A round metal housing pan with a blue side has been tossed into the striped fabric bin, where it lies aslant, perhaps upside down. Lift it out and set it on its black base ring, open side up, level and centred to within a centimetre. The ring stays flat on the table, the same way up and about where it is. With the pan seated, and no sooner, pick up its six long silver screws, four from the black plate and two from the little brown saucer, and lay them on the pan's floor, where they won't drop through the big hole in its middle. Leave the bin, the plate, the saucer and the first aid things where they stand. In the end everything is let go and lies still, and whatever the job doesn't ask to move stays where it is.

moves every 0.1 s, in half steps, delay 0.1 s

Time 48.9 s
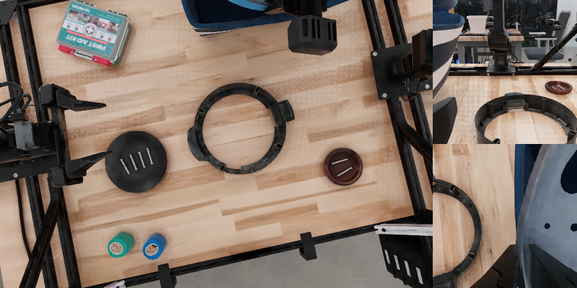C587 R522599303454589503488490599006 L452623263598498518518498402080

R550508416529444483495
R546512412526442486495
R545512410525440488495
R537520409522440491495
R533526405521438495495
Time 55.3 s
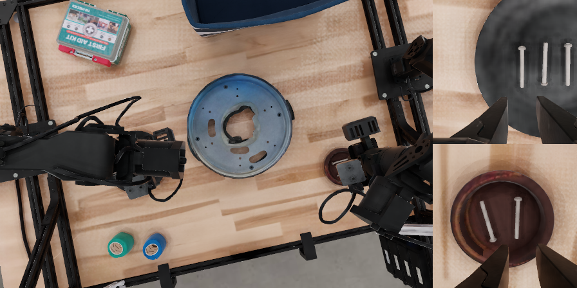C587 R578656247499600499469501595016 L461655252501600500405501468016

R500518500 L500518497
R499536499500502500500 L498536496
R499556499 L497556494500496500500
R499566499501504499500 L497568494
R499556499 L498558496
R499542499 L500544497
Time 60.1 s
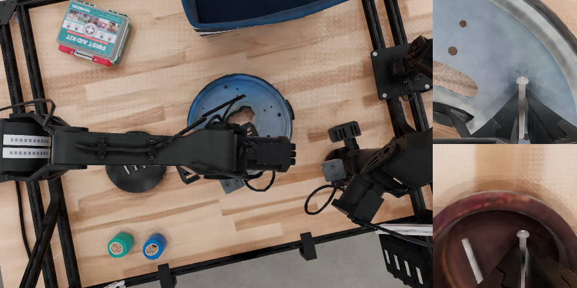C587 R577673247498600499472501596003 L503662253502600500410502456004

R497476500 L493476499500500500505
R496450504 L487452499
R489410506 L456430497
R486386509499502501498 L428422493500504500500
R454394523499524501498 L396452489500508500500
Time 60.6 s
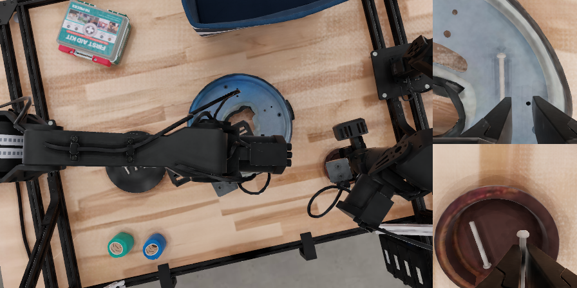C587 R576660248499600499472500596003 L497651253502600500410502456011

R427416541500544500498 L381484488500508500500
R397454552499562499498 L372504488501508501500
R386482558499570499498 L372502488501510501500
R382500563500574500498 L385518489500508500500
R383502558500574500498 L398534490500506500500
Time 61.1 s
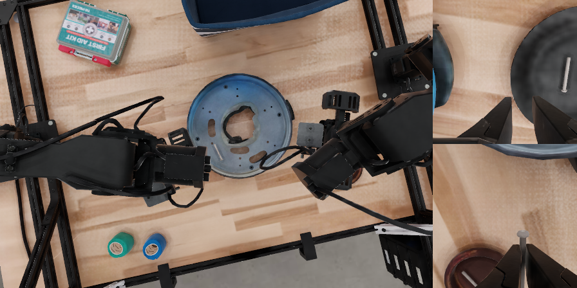C587 R554646259499600499517501598003 L467647249501600500407501463011

R403524546500558500498 L435542494
R421542539499544499498 L465542497
R451556523499524499498 L487524499
R471558511499510501498 L496508499
R487548505
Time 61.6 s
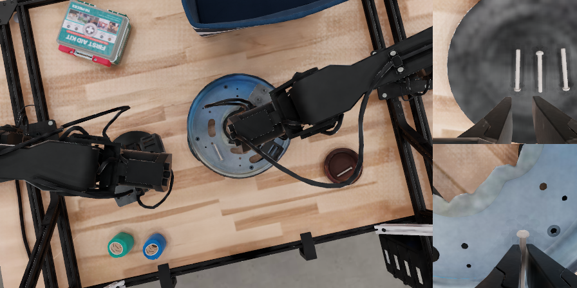C587 R534655270499600500554501584003 L455655248502600500406501465011

R492534503
R496518502
R500506500
hold
hold
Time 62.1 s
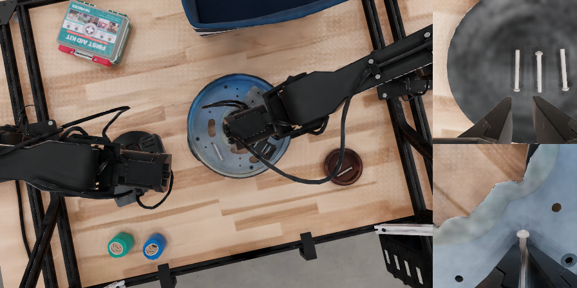C587 R533661270499600500555501584003 L455655248502600500406501465011

hold
R500500500500500500514 L500518500
R500500500500500500509 L501538501
R507472495500498500506 L501560501500502500500
R515446492 L501570501
R548428471500474500500 L501560501500502500500
R580426454501450499500 L501544501
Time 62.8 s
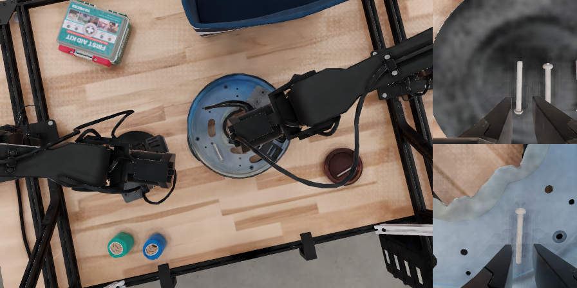C587 R535654269499600500552501585012 L455667248502600500406502465011

R605454436500426500500 L501530499
R618486432501414501500 L500522500
R623502426501406501500 L500510500
R622500427501406501500 L500504500
R611516433500420500500 L500504500500500500489
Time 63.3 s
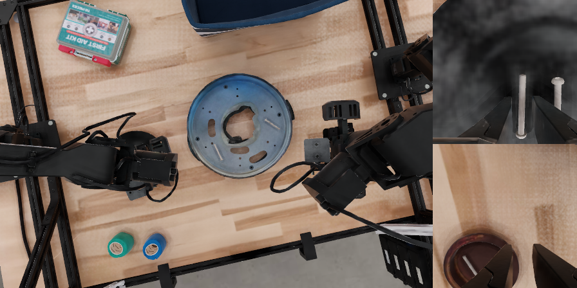C587 R563646252499600499486501599012 L455672248502600500406502466011

R602534439500432500500 L500504500500502500489
R566544461500462500500
R537546477500484500500
R510528493
R501510499
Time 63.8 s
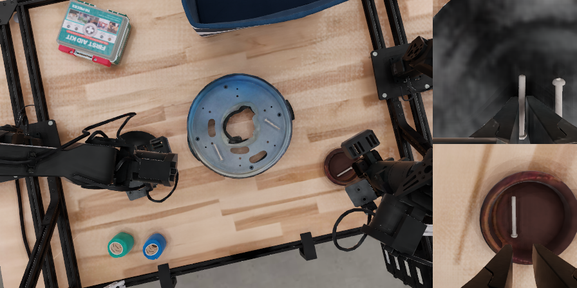C587 R581655241500600498449501586012 L455672248503600500406502466003

hold
hold
hold
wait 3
R500520500 L500474503
R501538499500498500500 L504444504
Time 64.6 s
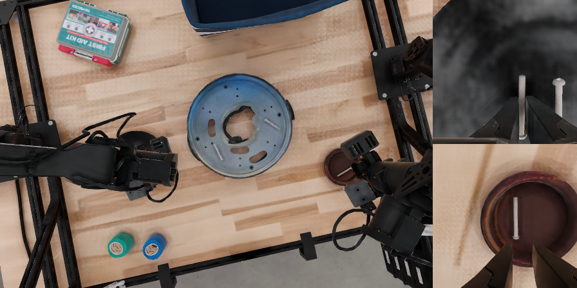C587 R581656241500600499449501586012 L456672248503600500406503466003

R501558499 L515402511
R501570499501496501500 L520380516501502499497
R501560499 L553396540501508499497
R501546499 L580428563501512499497
R500530500 L604464579501516499497
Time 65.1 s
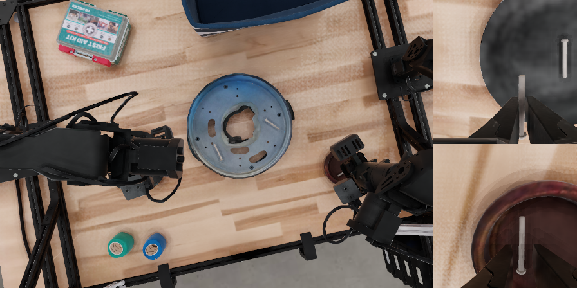C587 R581669241499600499447500585012 L463649254502600500405502469003

R500522500 L609488582501518501497
R500510500 L611498583501520501497
L611498583503520500497
R500502500500500500488 L595518571501516499497
R500502500500500500488 L579538559500512500497
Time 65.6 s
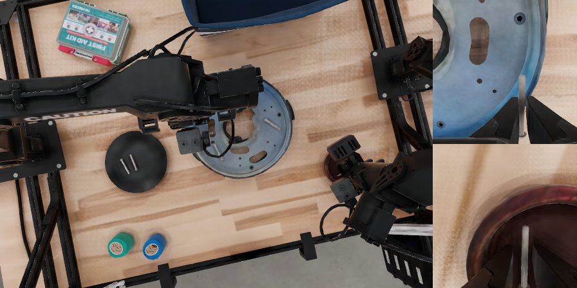C587 R581673240499600499447500585008 L491647275503600501401503484003

L552556538500506500497
L532562521
L517552508
L509540505
L504520501
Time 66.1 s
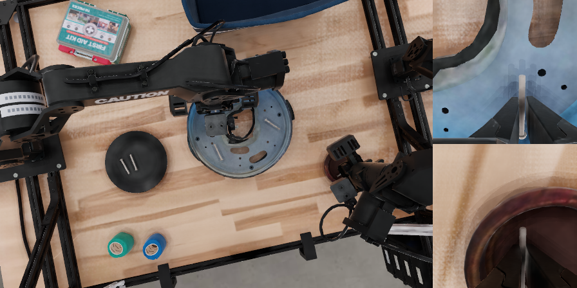C587 R581673240498600499447500585003 L501660282503600501401503488003

L503508500
hold
hold
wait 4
L500500500500500500514
R500500500 L500500500500500500508
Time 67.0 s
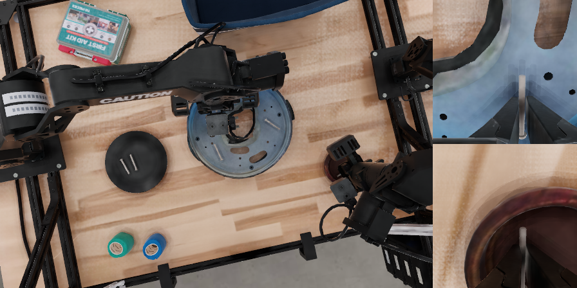C587 R581673240498600499447500585003 L501662282503600501401503488004

R499474501 L493476496500500500505
R496448504 L488452492
R487408505 L462430473500496500500
R482384508 L438424459500490500500
R446392521499508501498 L413452441500484500500
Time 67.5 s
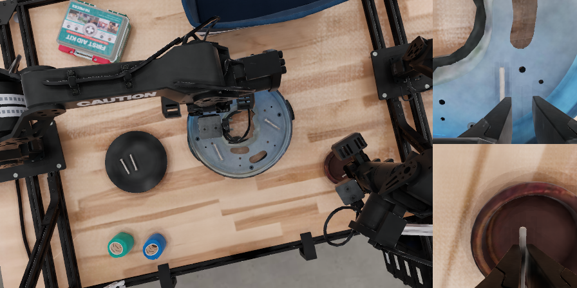C587 R579660241499600499447500585003 L496652279502600501401502487011

R415418533501514501498 L400482432499480501500
R387458543501518501498 L394500426497478500500
R379486546500520500498 L394500426497478500500
R372500548500522500498 L394502426500478500500
R374500545500522500498 L394504426499478501500
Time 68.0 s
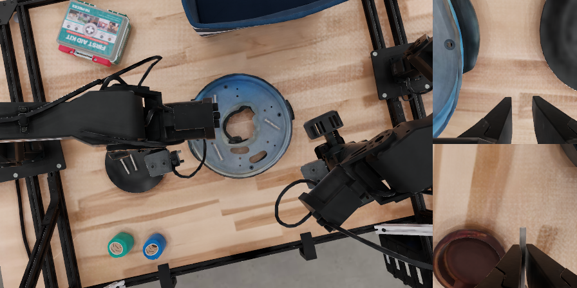C587 R555647250499600500459500591003 L471647261502600501405502470011

R395520537500518500498 L405520434499482501500
R414540532500514500498 L417534442499486499500
R446554518500506500498 L445540463499492499500
R465558511 L469540480
R485548505 L488522495
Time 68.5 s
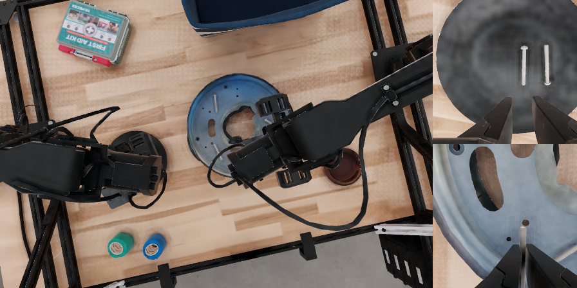C587 R533655258499600500471500596003 L451653247502600500409501459011

R492536503 L494508497
R496516502
R500506500
hold
hold
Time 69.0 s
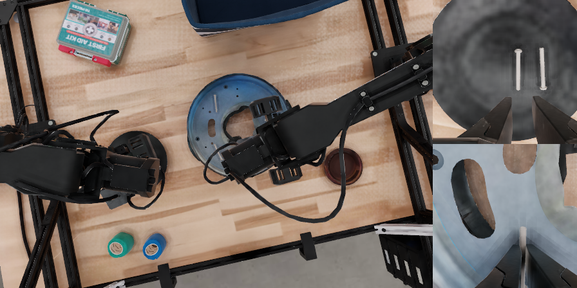C587 R532661259499600500471500596003 L450655247502600500409502459011

hold
R500500500500500500514 L500518500
R500500500500500500509 L500538500
R501472501500500500506 L501558499
R501444501 L503570497
R520406511497500506504 L501560499
R538386521495500509500 L501544501
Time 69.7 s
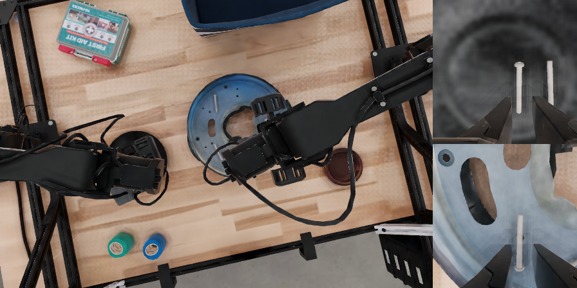C587 R533654259498600499471500596012 L450667247502600500409502459011

R568398538491500516512 L503530500
R590418550488500522510 L501522499
R604448558487500526516 L500510500
R611466562487500526511 L499504501
R593488550488500522512 L500502500501500501489
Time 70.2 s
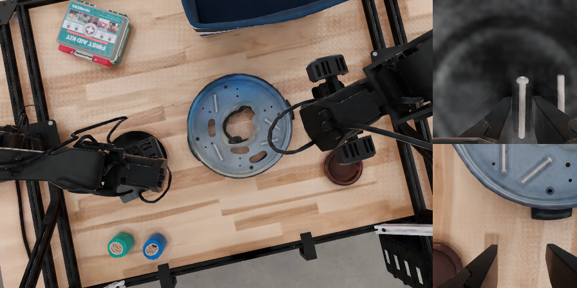C587 R553632270482598490470504595031 L450672246502600500409502459011

R570500540489500517507 L499502499501500501489
R533504520495500509500
R510500507
hold
hold
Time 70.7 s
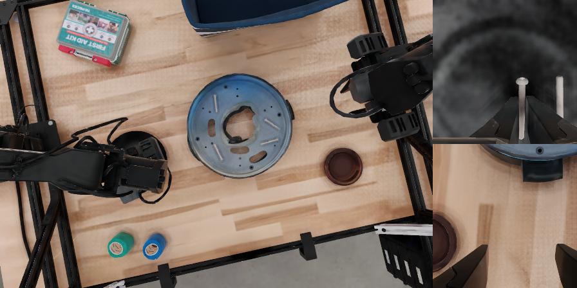C587 R565632277472595485470506595040 L450672246502600500409502459003

L501476501
L503452503
L512412505
L514388508
L549396521501504499497
L575418534501508499497
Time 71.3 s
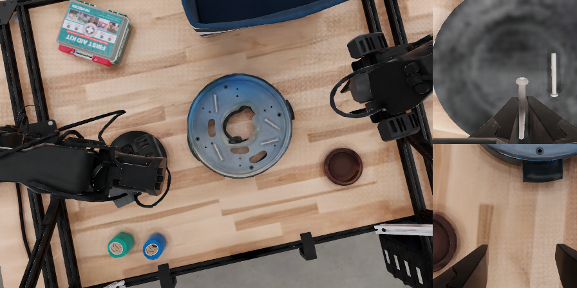C587 R565632277472595485470506595040 L453655248501600500409501458003

L602454545501512499497
L612482549500512500497
L615500552500512500497
L614502551500512500497
L594522540500510500497
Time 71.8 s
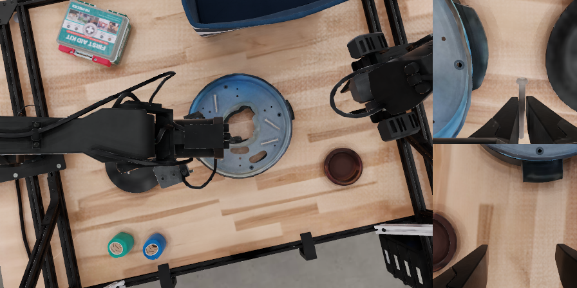C587 R565632277472595485470506595040 L480647259502600501406502467003

L575544531500506500497
L547556519
L527556512
L513546504
L509534502
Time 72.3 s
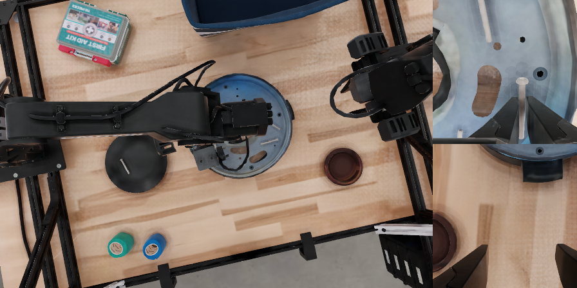C587 R565632277472595485470506595040 L493658265501600501405502470003

L504516501
L501506499
hold
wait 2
L500500500500502500514
L500500500500500500508
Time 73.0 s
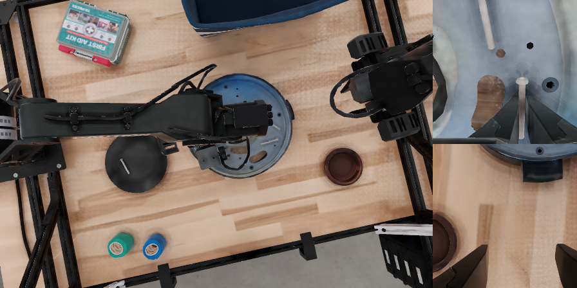C587 R565632277472595485470506595040 L494662265501600501405501470004

L493474496500500500505
L486448495
L453428481500494500500
L421422468500490500500
L393454453500486500500
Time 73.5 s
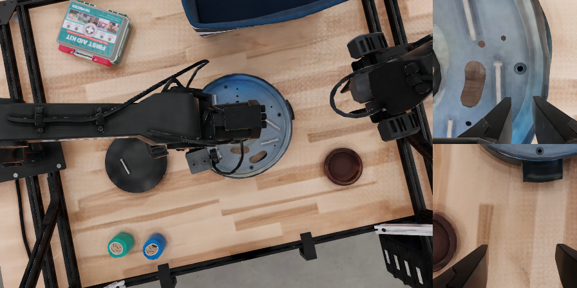C587 R565632277472595485470506595040 L487651263501600501405501469011

L380486447499484499500
L373504446499480499500
L376502445499480499500
L386516449500484500500
L395532455500486500500
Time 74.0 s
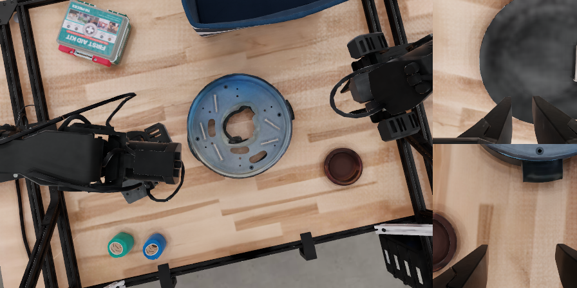C587 R565632277472595485470506595040 L457647249502600500411502455011

L432542470500492500500
L463542484
L488526495
L496508499
hold
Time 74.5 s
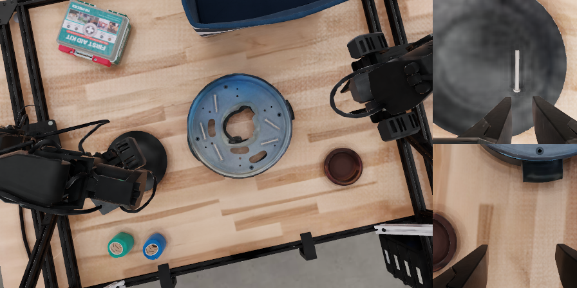C587 R565632277472595485470506595040 L445655244502600500413501451011

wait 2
L501518501
L500538500
L500560500
L501570501
L500560500
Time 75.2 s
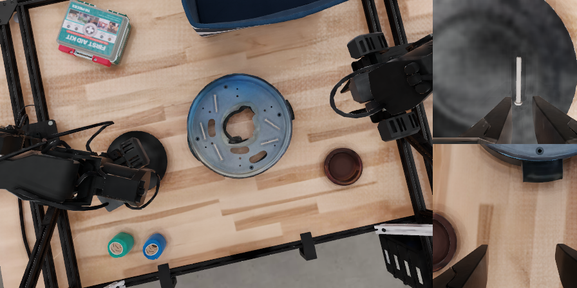C587 R565632277472595485470506595040 L445663244502600500413502451011

L500546500
L500530500
L500522500
L500510500
hold
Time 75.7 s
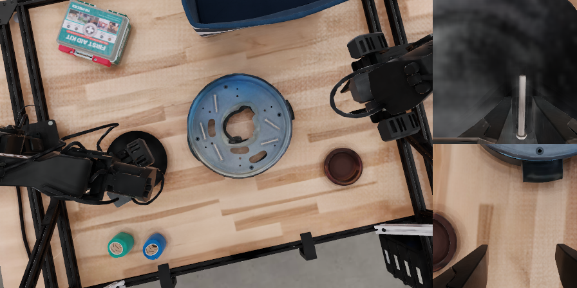C587 R565632277472595485470506595040 L445672244502600500413502450011

L499502501499500501489
L497502500499500501489
hold
hold
hold
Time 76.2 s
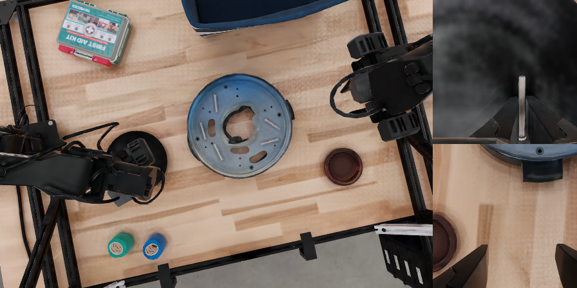C587 R565632277472595485470506595040 L445672244502600500413502450003

hold
L503476503
L506450505
L515412511
L519390515501502499497
L547396532503516497497
L568416550503528497497
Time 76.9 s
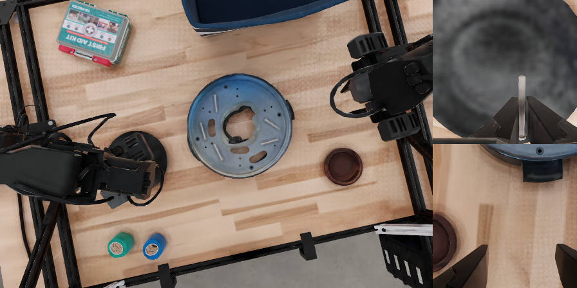C587 R565632277472595485470506595040 L449655247502600500412502452003

L595454566504542496497
L605480569505548494497
L608496572507552495497
L609494574507550495497
L608496572507552495497
